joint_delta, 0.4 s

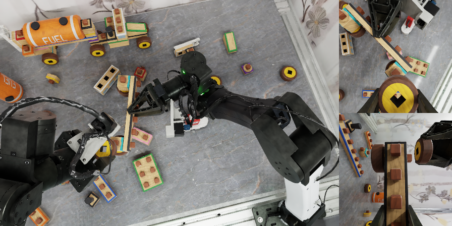R joints 27 126 72 53 -80 -92, 344 58 173, -30 96 -1, -1 0 100, 31. L joints -24 76 75 -65 19 33, 254 137 232, 24 -46 -86, -87 -49 1, 51. Camera 162 7 759, 26 -6 -96, -22 -98 0

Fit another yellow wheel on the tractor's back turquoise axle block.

R500500500500500500469 L470516484552470464459
